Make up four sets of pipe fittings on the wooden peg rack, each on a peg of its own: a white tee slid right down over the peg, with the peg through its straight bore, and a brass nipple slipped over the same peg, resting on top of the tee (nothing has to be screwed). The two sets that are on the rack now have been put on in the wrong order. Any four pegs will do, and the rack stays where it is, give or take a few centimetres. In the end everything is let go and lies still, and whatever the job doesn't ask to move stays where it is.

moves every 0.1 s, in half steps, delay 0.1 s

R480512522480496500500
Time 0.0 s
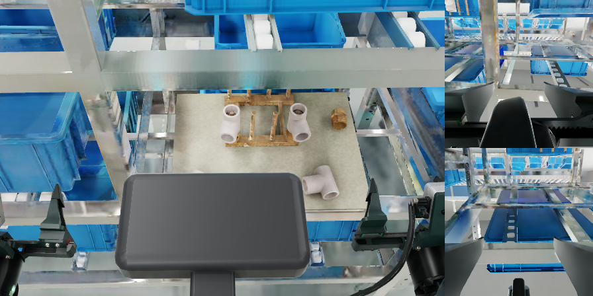C557 R565637325495510599400499495084 L439635321504508600400501504084

R459524544461494499500
R439530568457494498489
R432532582461494499489
R423540591486496501489
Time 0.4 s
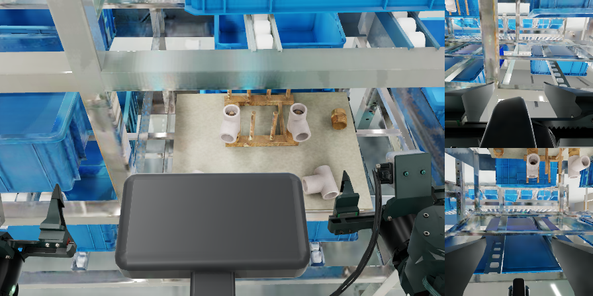C557 R553646336489540591401499488074 L439635321504508600400501504084

R420542596513500502495
R421540598529502503493
R421526602538502505500
R419524600532500506494
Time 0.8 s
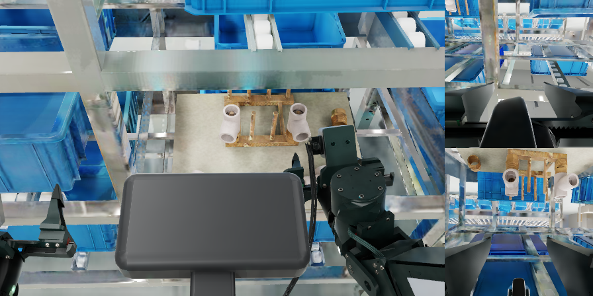C557 R537659353487535593401501486065 L439635321504508600400501504084

R418532595523498504500
R416546585504494501493
R415562577487492498494
R417568570477492498492
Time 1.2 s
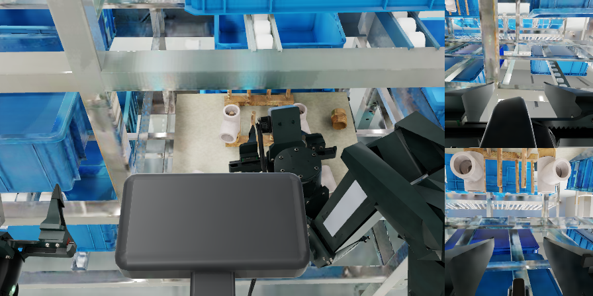C557 R520665371483528595402500482057 L439635321504508600400501504084

R420580564471492497495
R448564538477494496495
R474546515483496497500
R494526503491498498500
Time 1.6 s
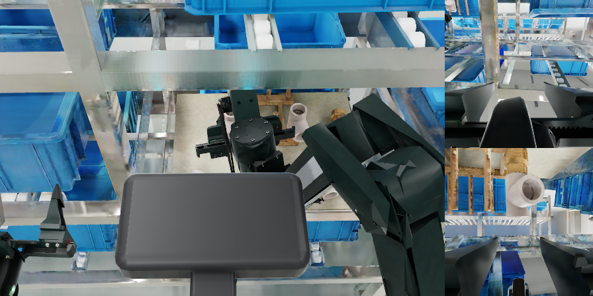C557 R509675380480540589402499478050 L439635321504508600400501504084

R498516500
R502514498
R502514498
R502514498
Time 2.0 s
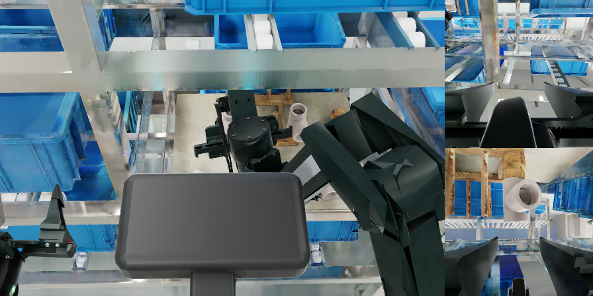C557 R509676380479541589403499478050 L439635321504508600400501504084

R502510500
R502504500
hold
hold
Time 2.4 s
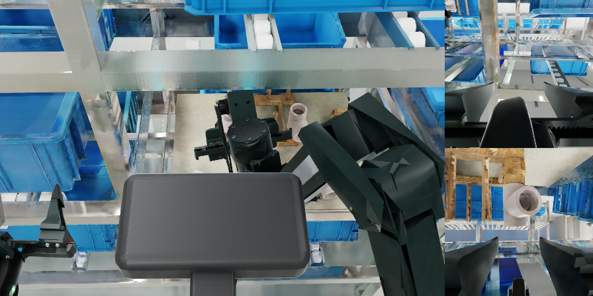C557 R509677380479542589403499478050 L439635321504508600400501504084

hold
R501510516500506500500
R500518531500512502500
R500526543500514500500
R501530549500512500500
R501526540498508498500
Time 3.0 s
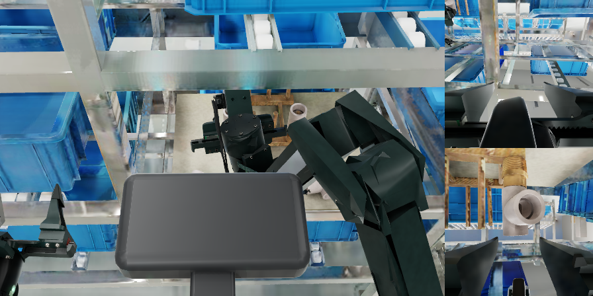C557 R508681388484541590401498483050 L439635321504508600400501504084

R504520530
R501510516
R501506506
R502504500
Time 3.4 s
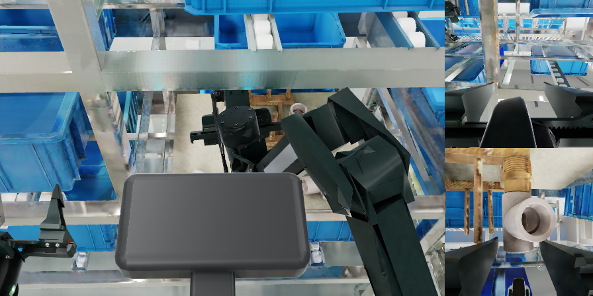C557 R508683391486542590401499485050 L439635321504508600400501504084

hold
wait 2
R502500500502500500472
R502500500502500500472
R500500500502500500484
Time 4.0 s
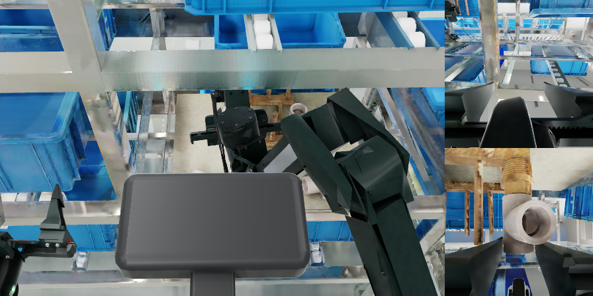C557 R508683391486542590401499485034 L439635321504508600400501504084

R500500500500500500489
R500500500500500500489
R500500500500500500489
R498474502
R494448503
R496414503
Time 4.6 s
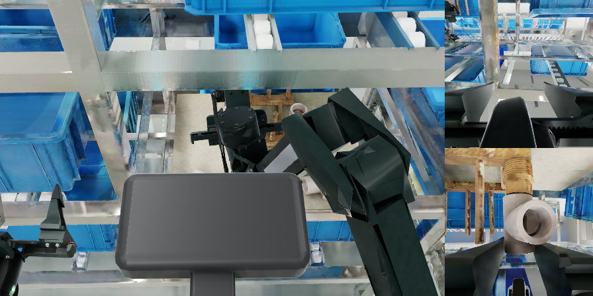C557 R508680391486543589401499485034 L439635321504508600400501504084

R496398501
R499424496
R501454494
R503486493
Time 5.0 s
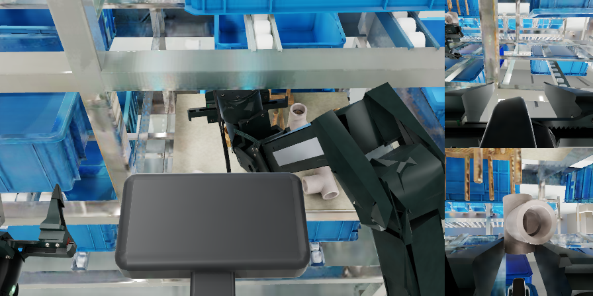C557 R508666392486541590401499485034 L439635321504508600400501504084

R506496497
R528500499500502500490
R549498501502504502490
R556498504502506502490
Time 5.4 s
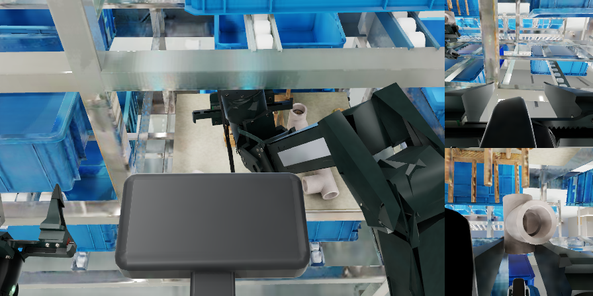C557 R514668390489543589401499488034 L439635321504508600400501504084

R545498504
R519496503
R500494502
R490490502
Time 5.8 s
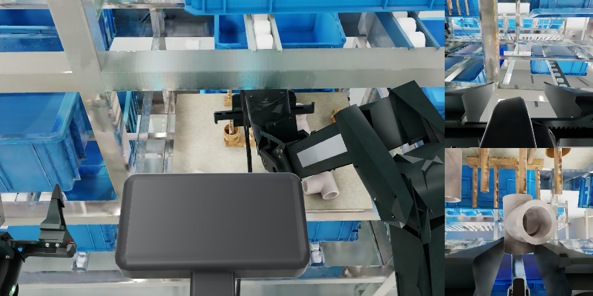C557 R520669391491543590400499490034 L439635321504508600400501504084

R492492501
R494494501
R494494501
R494496501
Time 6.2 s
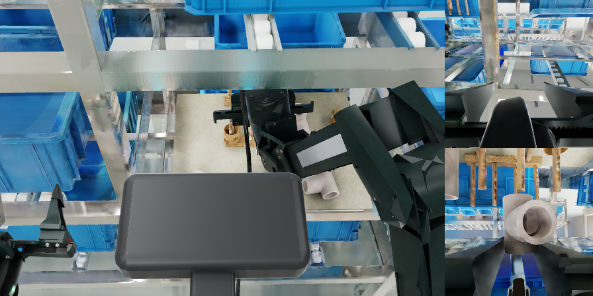C557 R520668391490542590401499489034 L439635321504508600400501504084

R496496501
hold
hold
hold
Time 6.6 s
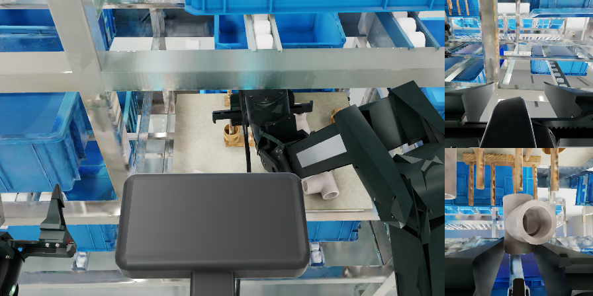C557 R519668391489542590401499489034 L439635321504508600400501504084

R500504500
R500510500
R500516500
R500522498
R500520498
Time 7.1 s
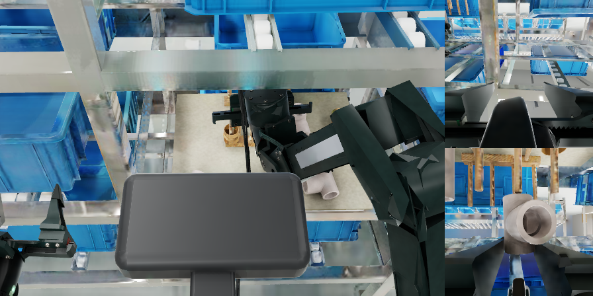C557 R519670391489541590401499489034 L439635321504508600400501504084

R502520500
R502522500
R502522498
R502520500
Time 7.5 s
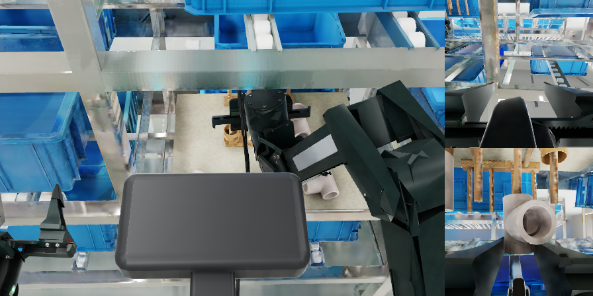C557 R519672391489542590401499488034 L439635321504508600400501504084

R502512500
R502508500
hold
R502504500
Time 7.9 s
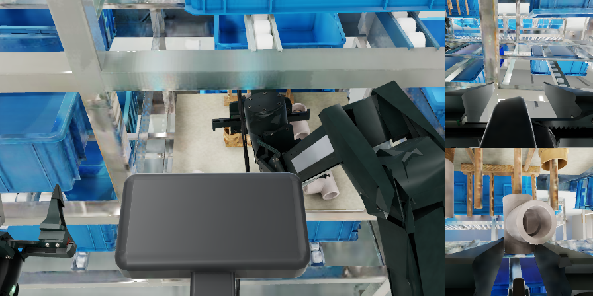C557 R519674391489542590401499488034 L439635321504508600400501504084

R502504500
R502504500
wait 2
R502528502
R501554504
R501578504
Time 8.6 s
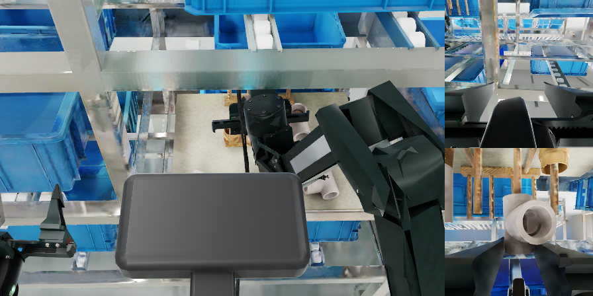C557 R519679391489542590401499489034 L439635321504508600400501504084

R499580506
R499558506
R501538504
R499512504504500501514
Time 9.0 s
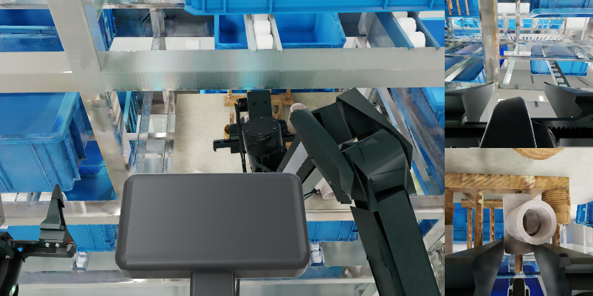C557 R519692392489543590401499489034 L439635321504508600400501504084

R500504502502500502507
hold
hold
hold
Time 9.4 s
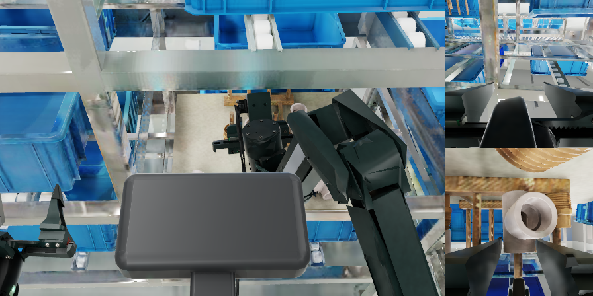C557 R519692392489541590401498489041 L439635321504508600400501504084

hold
R503492483
R504482469
R507458452500498502500
R509438441503496504500
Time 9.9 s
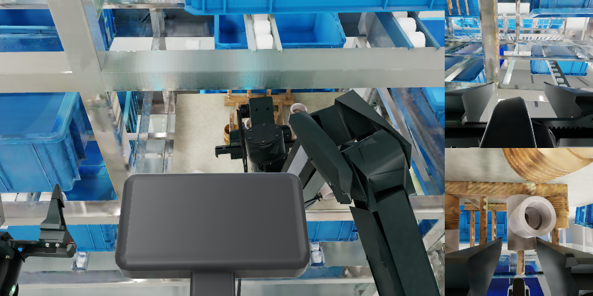C557 R520690386488543589401499488041 L439635321504508600400501504084

R541432456503490504505
R567434475501484504505
R601452494506492499510
R611472498511500496507
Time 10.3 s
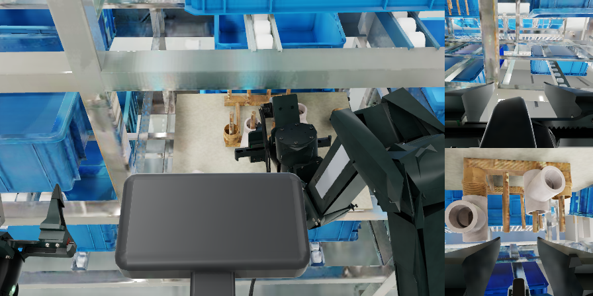C557 R533678381483541590402497483048 L439635321504508600400501504084

R575490498511498496507
R537490503512496500500
R504492501508494501500
R498496498
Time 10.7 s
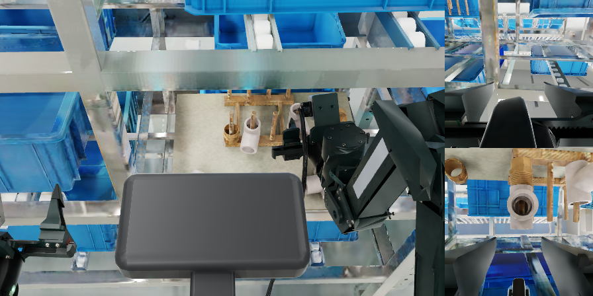C557 R544678381483536592402499483054 L439635321504508600400501504084

R498496498
hold
hold
R495506515
R491514530
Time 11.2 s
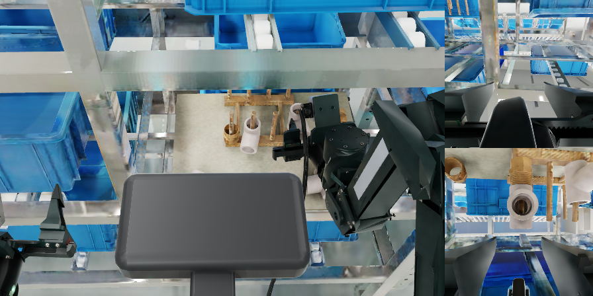C557 R543677382483535592402499482054 L439635321504508600400501504084

R492524542
R490530547
R493526538
R495522525
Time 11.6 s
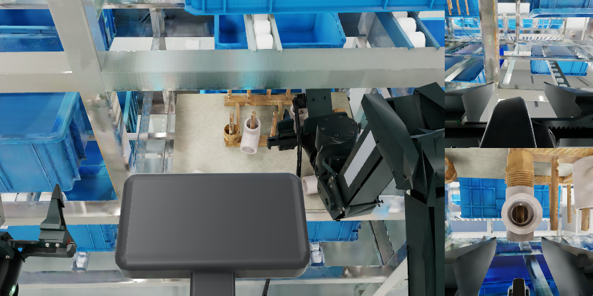C557 R541681390483534592402499482054 L439635321504508600400501504084

R498514513
R501510504
R502506500
R502504500
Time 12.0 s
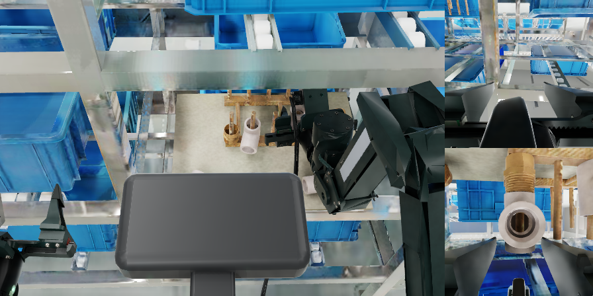C557 R541683392483535592402499482055 L439635321504508600400501504084

hold
R500504500
hold
R500502500500500500467
R500502498500500500467
R500500500500500502480
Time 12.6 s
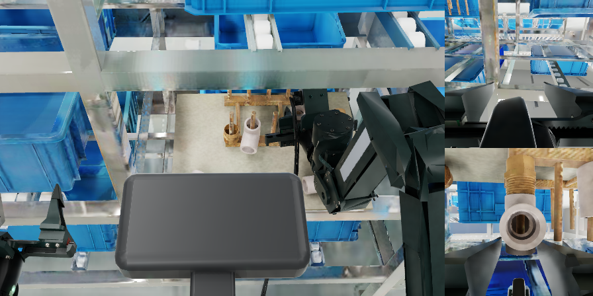C557 R541683392483535592402499482033 L439635321504508600400501504084

R500500500500500502489
R500500500500500500489
R500500500500500500489
R498474502
R497448505
R497416505
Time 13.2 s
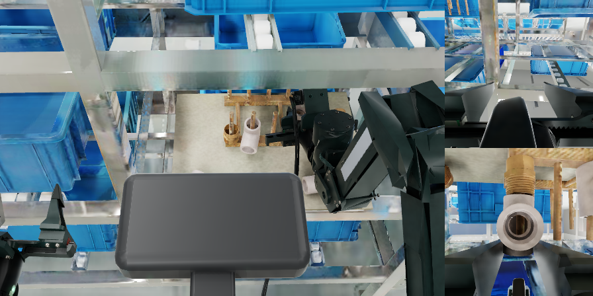C557 R541679392483536592402499482033 L439635321504508600400501504084

R496404501
R497430494
R498460490
R494492491
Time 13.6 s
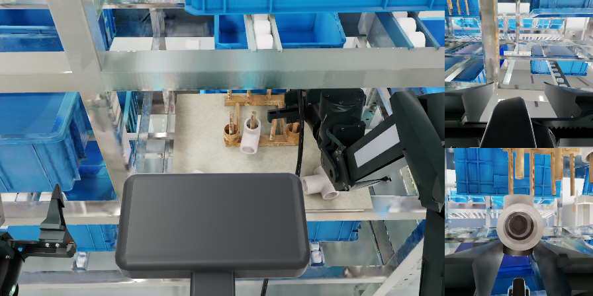C557 R541665392482535592402499481033 L439635321504508600400501504084

R491500498
R467500500
R449500499502498500490
R440504497
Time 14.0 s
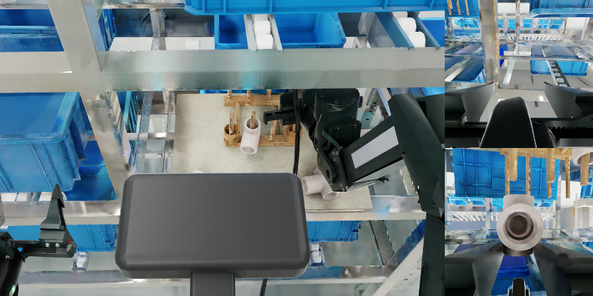C557 R535666391481536591402500480033 L439635321504508600400501504084

R451508499
R476504502
R492500503
R503494504
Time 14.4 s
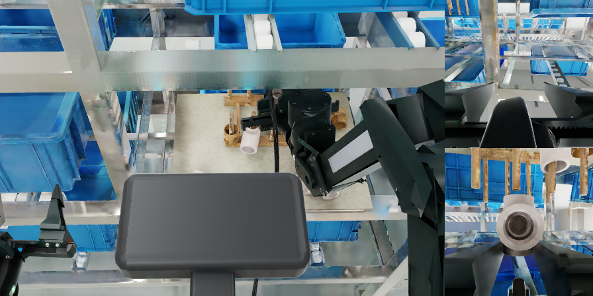C557 R529668391480536591402500479034 L439635321504508600400501504084

R503492504
R501492504
R501494504
R503492504
R500494502
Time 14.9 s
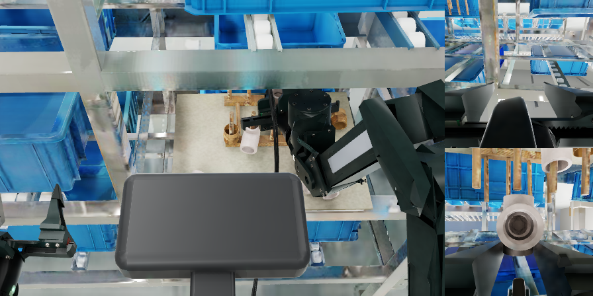C557 R529668391481536591402500480034 L439635321504508600400501504084

R500496502
hold
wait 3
R500504500
R500512500
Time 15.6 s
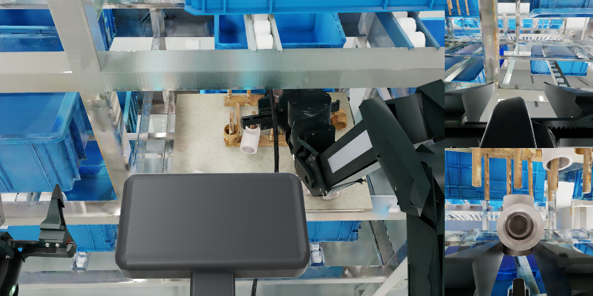C557 R530668391481535592402500480034 L439635321504508600400501504084

R500518500
R500522500
R500518500
R500516500
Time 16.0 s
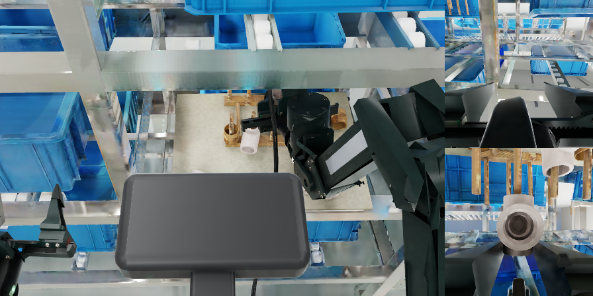C557 R529671391481535592402500480034 L439635321504508600400501504084

R500518500
R500518500
R500518500
R500512500
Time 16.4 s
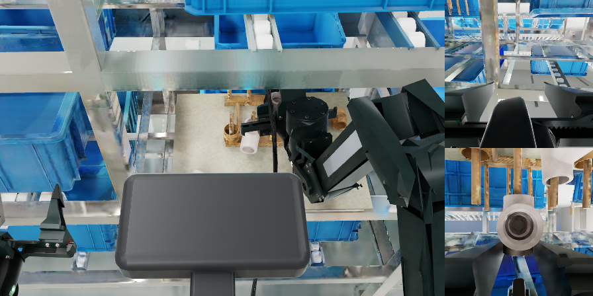C557 R529673391481535592402500480034 L439635321504508600400501504084

R502506500
hold
R502504500
R500504500
R500504498
R500504498
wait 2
R500530500
R498556502
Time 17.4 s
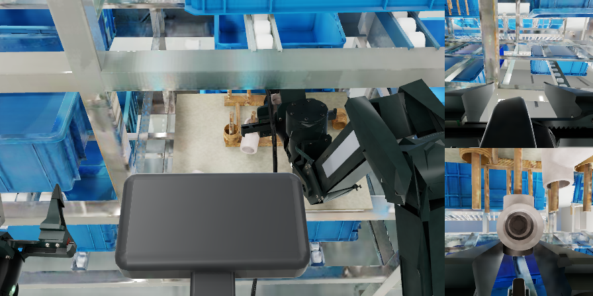C557 R529675392481534592402500480034 L439635321504508600400501504084

R499576504
R498576509
R499556508
R499538504
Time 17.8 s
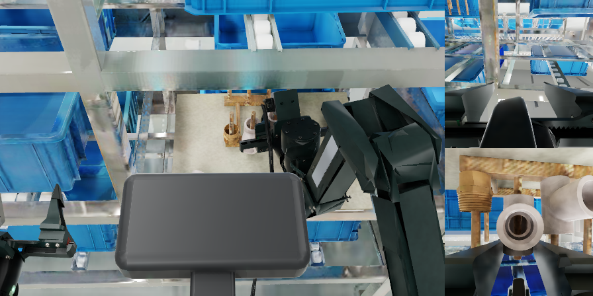C557 R530691392482537591402500480034 L439635321504508600400501504084

R499512504502498502514
R498502502502498502507
hold
hold
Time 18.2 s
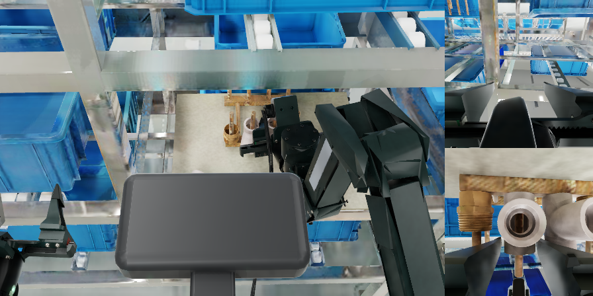C557 R530692393481534592402499480040 L439635321504508600400501504084

R498504498
R498504498
hold
hold
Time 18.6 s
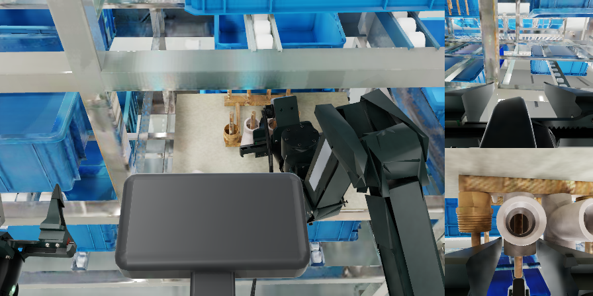C557 R529692392481535592402499480040 L439635321504508600400501504084

hold
R502494487
R503488475
R506472458
R509456450
R521462458500484500500
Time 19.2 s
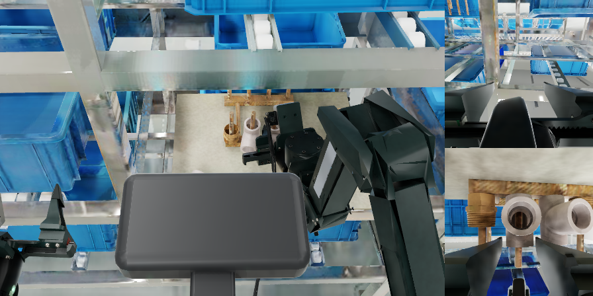C557 R531690385480536591402499479040 L439635321504508600400501504084

R533474471500468500500
R551502492497442496500
R558520506495422495500
R554530508495418493505
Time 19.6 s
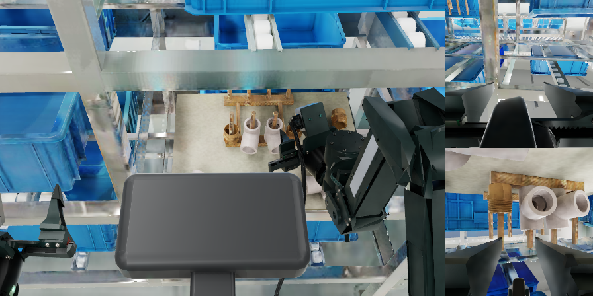C557 R541688384455537581412499452040 L439635321504508600400501504084

R544536496492420491505
R516528487493444493500
R503518483495466497500
R491512485498484498500
